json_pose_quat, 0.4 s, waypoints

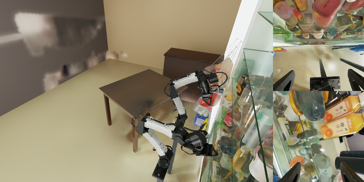R 260 -173 349, 78 38 -51, 62 -30 73, 68. L 193 268 427, 49 -2 -87, -2 -100 2, 94. Camera 129 -884 1160, -39 74 -54, 89 46 0
{"right": {"position": [0.260, -0.173, 0.349], "rotation": [0.134, 0.648, 0.576, 0.479], "gripper": 0.068}, "left": {"position": [0.193, 0.268, 0.427], "rotation": [0.011, 0.967, -0.007, 0.254], "gripper": 0.094}}

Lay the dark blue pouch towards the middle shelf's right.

{"right": {"position": [0.280, -0.132, 0.351], "rotation": [0.204, 0.457, 0.662, 0.558], "gripper": 0.059}}
